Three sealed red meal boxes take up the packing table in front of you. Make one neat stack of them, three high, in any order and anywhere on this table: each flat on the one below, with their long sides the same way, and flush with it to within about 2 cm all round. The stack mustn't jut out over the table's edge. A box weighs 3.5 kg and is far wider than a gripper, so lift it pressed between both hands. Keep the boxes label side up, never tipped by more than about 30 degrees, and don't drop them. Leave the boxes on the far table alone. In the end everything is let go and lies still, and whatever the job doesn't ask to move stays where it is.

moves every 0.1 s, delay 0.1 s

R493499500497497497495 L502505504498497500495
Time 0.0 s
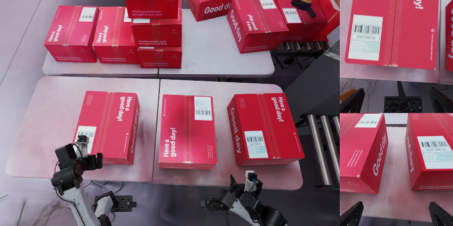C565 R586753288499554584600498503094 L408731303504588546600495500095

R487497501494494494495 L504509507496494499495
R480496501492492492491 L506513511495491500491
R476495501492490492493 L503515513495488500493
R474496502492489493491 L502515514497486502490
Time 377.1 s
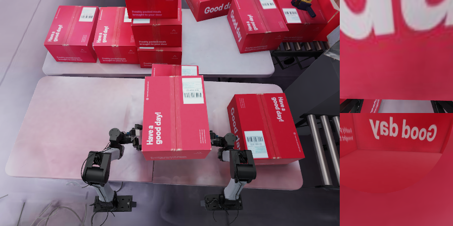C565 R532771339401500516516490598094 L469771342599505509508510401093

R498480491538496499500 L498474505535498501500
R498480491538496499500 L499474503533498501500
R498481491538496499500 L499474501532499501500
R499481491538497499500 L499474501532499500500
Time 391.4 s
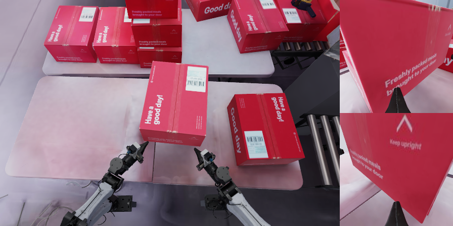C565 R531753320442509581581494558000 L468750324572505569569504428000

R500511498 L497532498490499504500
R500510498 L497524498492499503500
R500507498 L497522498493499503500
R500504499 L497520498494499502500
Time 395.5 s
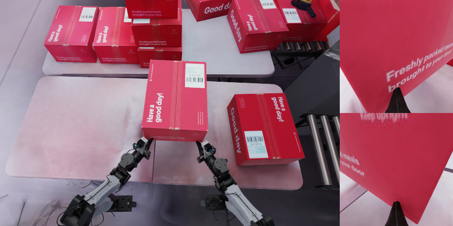C565 R535759332451515586587496550000 L474758331564514576576501436000

R519477525507511501500 L494499515501493500500
R516477524507510501500 L490499517501492500500
R514478523507509501500 L488499519501491500500
R512478523507508501500 L485498520501490500500
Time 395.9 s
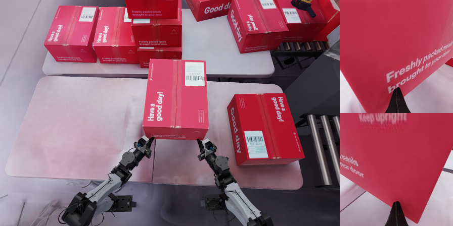C565 R537759335452515586587496549000 L475758333564514576576501436000

R510479522506507501500 L483498522502489500500
R509479523506507501500 L482498523502489500500
R509479525506507501500 L482498525502490500500
R509479526506507501500 L482499526501490500500
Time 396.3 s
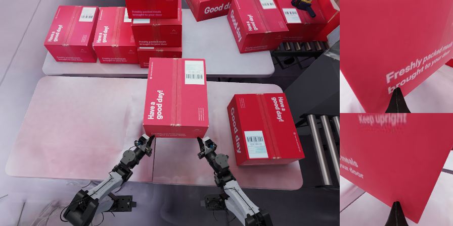C565 R537759337453515587587496548000 L475757335563514576577501436000

R509479526506507500500 L482499526501491500500
R509480526507506500500 L482499526501491500500
R509481526506506500500 L482500526501491500500
R509482527506506500500 L482500526501491500500
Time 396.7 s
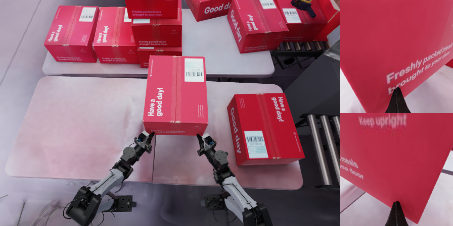C565 R536758341453515587588496548000 L475757339563513577577501437000

R509482527506506500500 L481501526501491500500
R509484527505506500500 L482501526501491501500
R509486526505506500500 L482501525501491501500
R509486526505507500500 L482502525500491501500
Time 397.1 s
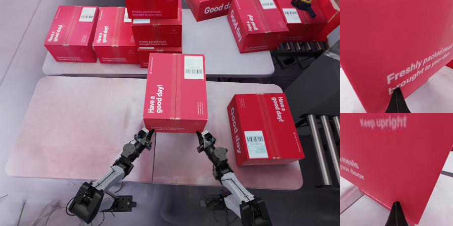C565 R536758345453514587587496548000 L475757343562513577578501437000

R509486527505507500500 L482502525500491501500
R509486527504506499500 L482503526500491501500
R510487527504506499500 L482503526500491501500
R510487527504506499500 L482504525500492501500
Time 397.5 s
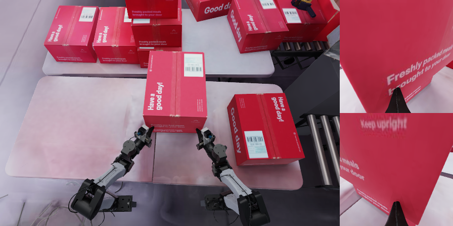C565 R536758349453513587588496548000 L474756347562512577578501437000

R510488527504506499500 L482504525500492501500
R510488527504507499500 L482504526500492501500
R510488528504507499500 L482505526500491501500
R510488527504507499500 L482505525500491502500
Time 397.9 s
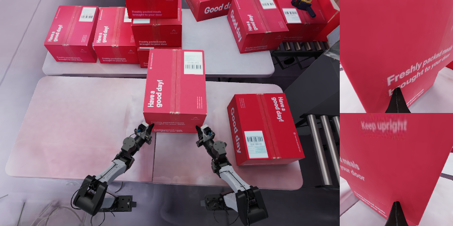C565 R536758353453513587588496548000 L474756351562512577578500437000

R510489526504506499500 L482506524500491502500
R511489524504506499500 L482506522499492502500
R511490524504506499500 L482506521499492502500
R511490524504506499500 L482507522499492502500
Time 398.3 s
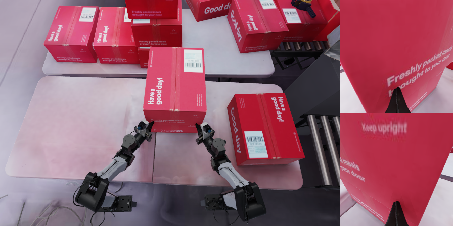C565 R535757356453513587588496548000 L474756354562511577578501437000

R511491524503506499500 L482507521499492502500
R511491521503507499500 L482508519499492502500
R511491518503507499500 L483508516499491502500
R511491517503507499500 L483508514499491501500
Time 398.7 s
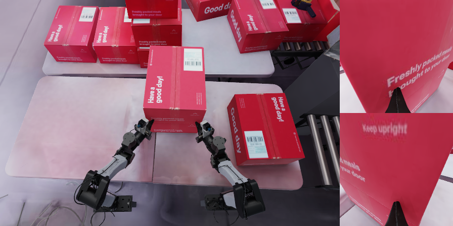C565 R535757358453513587588496548000 L474755356563511577578501437000

R511491517503507499500 L483508514499491501500
R511491517503507499500 L483508514499491502500
R511491517503507499500 L483508514499491502500
R511491517503507499500 L483508514499491501500
R511491517503507499500 L483508514499491501500
R512491518503507499500 L483508514499491502500
R513491519503507499500 L484508514499491502500
R514491520503507499500 L485508515499492501500
R515490521503507499500 L486508515499492502500
R515490521504508499500 L486508514499492501500
R516490521504508499500 L487509514499492502500
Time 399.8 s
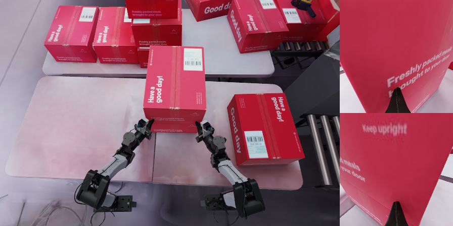C565 R535757359452513587587496549000 L474755357562511577578501437000

R510492513503506499500 L491508504498495502500
R504493505502504499500 L496508496497498502500
R499494497502502499500 L498509487497500502500
R495496490501500499500 L500509479496502502500
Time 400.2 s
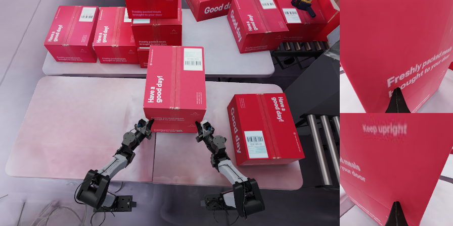C565 R535757359452513587587496549000 L474755357562511577578501437000

R503497488501501497500 L485513475495502502500
R511501488500502495500 L474518473493502503500
R527504494498506491500 L465523475492502504500
R539507499498510488500 L460524478491501504500
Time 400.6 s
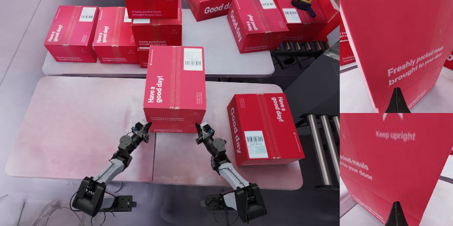C565 R536756355453512587587495548000 L469754351562511577578501437000

R536508502497509489500 L474524482492502504500
R538511502496510488500 L479525482491503504500
R540512502495510487500 L479527481491503504500
R540510502496511487500 L476526482491502504500
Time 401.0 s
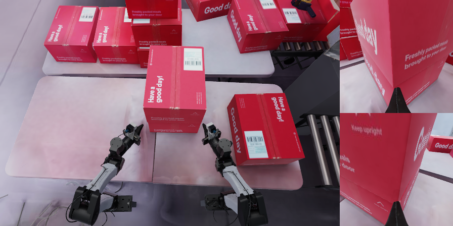C565 R546756355463518591591488540000 L459755348561515578579500438000

R543506502497511487500 L474525480491501504500
R543505503496511486500 L475525479492501504500
R542503503496511487500 L477527480491501503500
R543498504497511486514 L477528479491501503500
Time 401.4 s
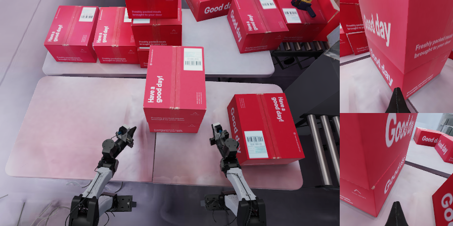C565 R560759355477525594594480529000 L449756345559518579580500440000

R544491505497511486509 L477528479491501503500
R542489506498510487506 L479527479492501503500
R542487506497511487508 L478526478492500503500
R543489505496511486511 L478527478491500502500
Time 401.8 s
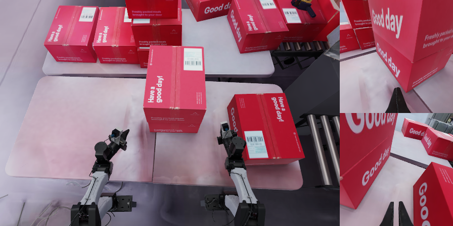C565 R573759356491531595594471518010 L440757342555521580582501443000

R541488504496510487507 L480527478491499502500
R544488504495510487512 L480528478491499502500
R545489504494511486511 L480529476491499502500
R542491505494510487506 L480528477491499501500
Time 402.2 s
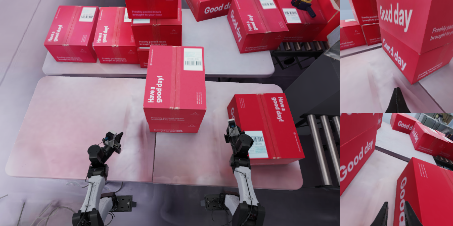C565 R585756357506535594592461509027 L431759338551525583585502447000

R544493504493510487512 L490526482492501500500
R546494503491510487512 L501523487493503499500
R544493503492510488506 L506522490493504499500
R544492503492510487512 L505521491494503499500
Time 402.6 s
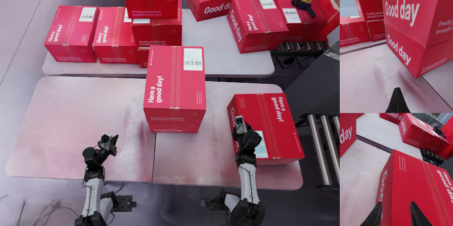C565 R599754358520539590588452501041 L427760335548527583586502449000

R545494502491510487512 L504520491494502499500
R543495501491510488507 L504519492495502499500
R546495501491510488512 L504519492495502499500
R547495500490510488511 L503518492495502499500
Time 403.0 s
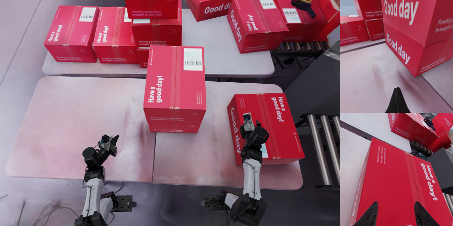C565 R612752359534543584582443496055 L427761335549528583586502449000

R545495500490509489506 L503518492495502499500
R546494500490510488512 L503517492495502498500
R546495500490510488512 L503517493495502498500
R544495500490510488506 L503517493495502498500
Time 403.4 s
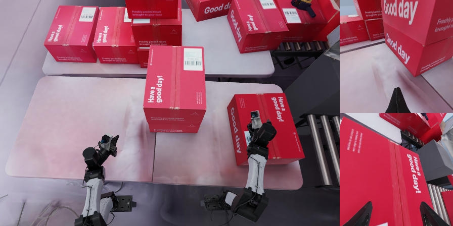C565 R625752359547546576576435493072 L427761335549528583586502448000

R546496499490510488512 L503517493495501498500
R548495499490510488512 L503517493495501498500
R546494499491510489507 L502517493495501498500
R548494498490510488508 L502518493495501499500
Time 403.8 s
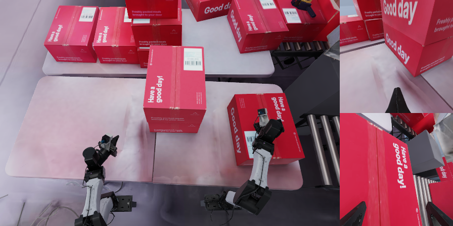C565 R638751359559547566568427492086 L427761335549528582585502448000

R548494498490511488508 L502518493495501499500
R545494498490510489500 L502517493495501498500
R547495498490511488500 L502518493495501498500
R549494497489511488500 L502518493495501498500
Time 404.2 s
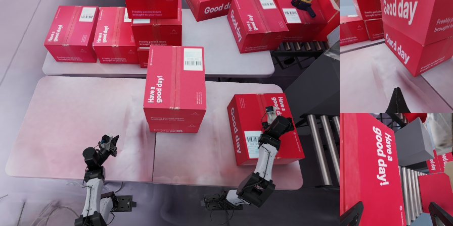C565 R652751359569546555560420492094 L427761335549528582585502448000

R546494497490510488500 L502517493495501498500
R548494497490511488500 L502517493495501499500
R549493496490511487500 L502517493495501499500
R547492498492510488500 L502517493495501499500
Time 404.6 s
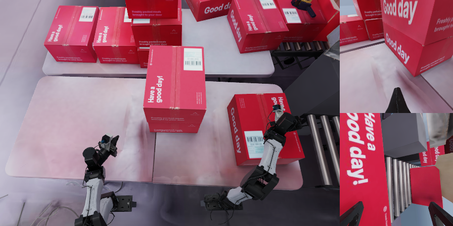C565 R665751358579544543551414494094 L427761335549528582585502448000

R549491496492511487500 L502517493495501499500
R550489496492512486500 L502517493495501498500
R547489497493511487500 L502515494495501498500
R549489495492511487500 L502509496497501499500
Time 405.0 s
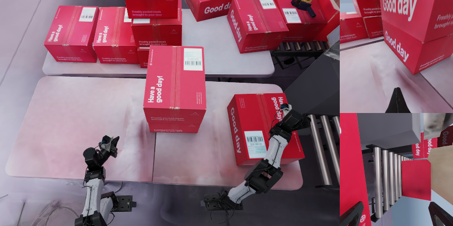C565 R678751358587539532541409497094 L427764334550530582585500448000

R550490493491512486500 L501505497
R546490494492511487500 L501504498
R543491493493510488500 L501504498
R538492493493509489500 L501504498
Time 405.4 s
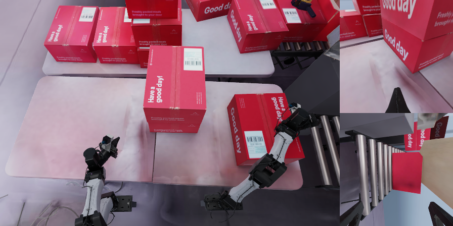C565 R691750356593531520531405501094 L427764334550530581585500448000

R535491493494508490500 L501504498
R529492494495507491500 L501504498
R525494495496506492500 L501504498
R523494495497506493500 L500503498
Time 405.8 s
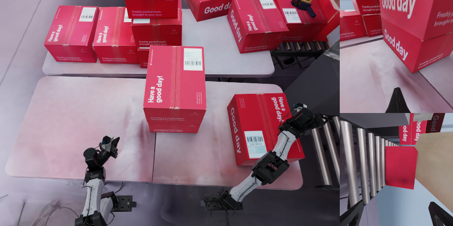C565 R700750355596525512524403505094 L427765334550530581585499447000

R521495496497505494500 L500503499
R520495495498505495500
R519496495498504495500
R519497495498504495500
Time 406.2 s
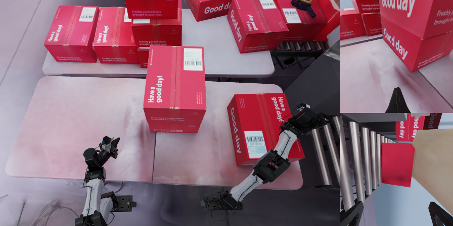C565 R704749354597521508521402507094 L427765333550531581585499447000

R518498495498504495500
R516499496498504496500
R513498497498503497500
R511497497499502497500
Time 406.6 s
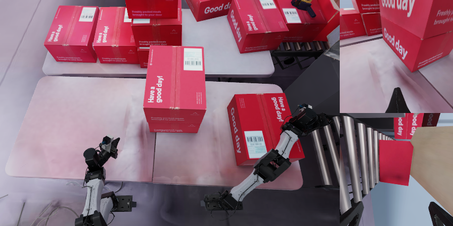C565 R706749353598519505518402508094 L427765333551531581585499447000

R509497497
R509498497
R509499497
R509500497
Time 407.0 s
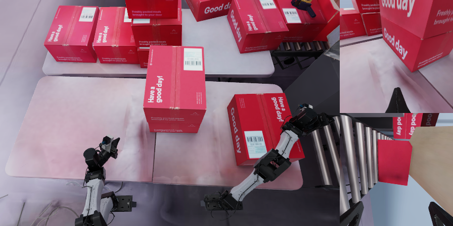C565 R707748353598518505517402509094 L427765333551531581585499447000

R509500497
R509500497
R509500497
R507500497
R504500498
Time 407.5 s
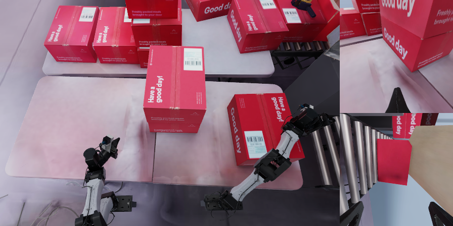C565 R708748353598517504517402509094 L427765333551531580585499447000

hold
hold
hold
hold
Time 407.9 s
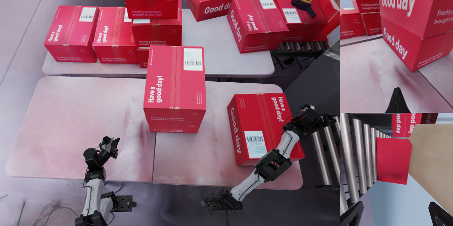C565 R709748352599517504516402509094 L427766333551531580585499447000

R500507501
R500514501
R499522501
R498531500
R497536500498500502500
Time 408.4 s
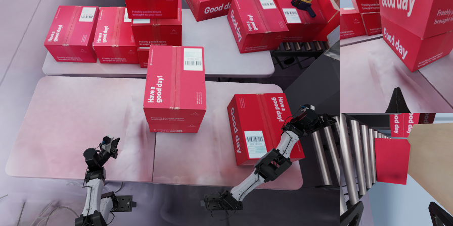C565 R709749352599515504514401507094 L427766333551531580585499447000

R497535499
R496532499
R496529497
R494522499
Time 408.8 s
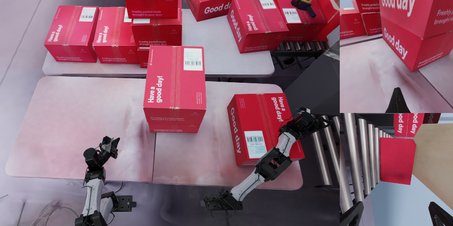C565 R709758352599516503516402509094 L427765333551531581585499447000

R492516499
R491511500499500502500
R489509501
R488508504498498502500
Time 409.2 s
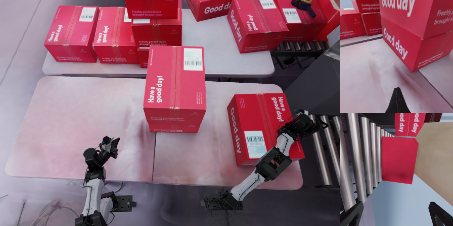C565 R708761351599516503516402509094 L427765333551531581585499447000

R486508505498498503500
R486506506497497503500
R486504506497497503500
R484505507497497503500
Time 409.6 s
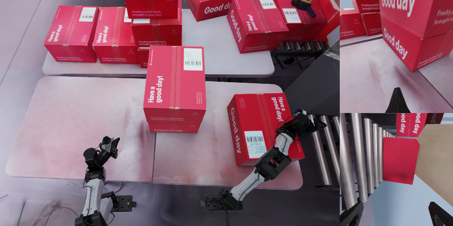C565 R707763352599517503516402510094 L427765333551531581585499447000

R483506508496497504500
R481506507496497504500
R480506507496497504500
R478506506496496504500
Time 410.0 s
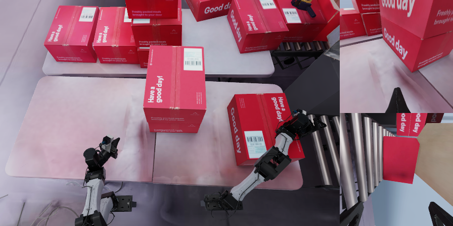C565 R707763352599516502516402510094 L427765333551531581585499447000

R477506505496496504500
R475506505496496504500
R475506504495497505500
R473507503494497506500
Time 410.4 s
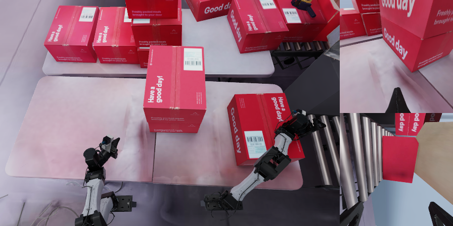C565 R706763351599515501515401508094 L427765333551531581585499447000

R472507503493497506500
R470508503493497506500
R468508503492497506500
R467508503491497507500
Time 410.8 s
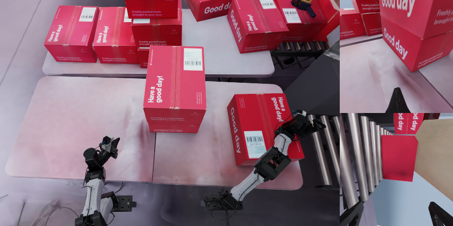C565 R706762350599514500514401506094 L427765333551531581585499447000

R467509504491497507500
R466509505491497507500
R465509505491497507500
R464509506491497507500
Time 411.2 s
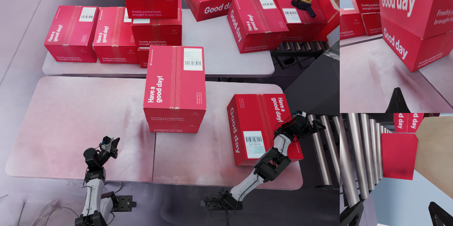C565 R705762348599514499514401506094 L427765333551531581585499447000

R464509506492497506500
R463508507492497506500
R462509507492497506500
R462509508492497507500
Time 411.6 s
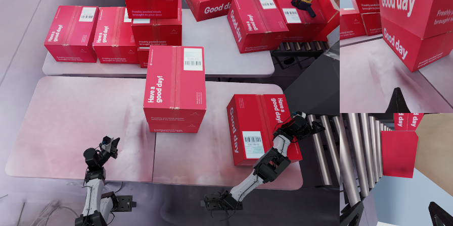C565 R703762347599514497514401506094 L427765333551531581585499447000

R461509508492497507500
R461509509492497507500
R460509509492497506500
R460509509492497506500
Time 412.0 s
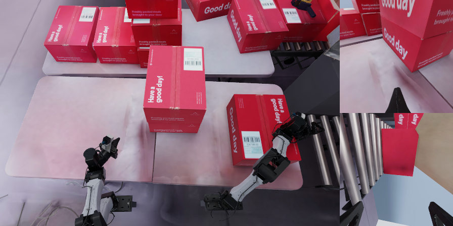C565 R702762345599515496515401506094 L427765333551531581585499447000

R459509509492497506500
R459509510492496506500
R459509510493496506500
R459509511493496506500
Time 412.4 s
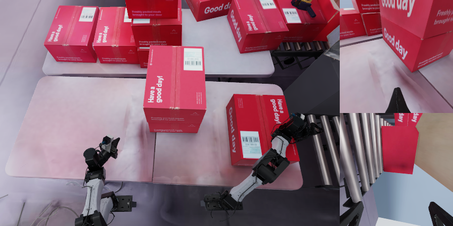C565 R700762344599514494515401506094 L427765333551531581585499447000

R459510512493496506500
R460510512493496506500
R471516506493496507500
R471515506494496507500
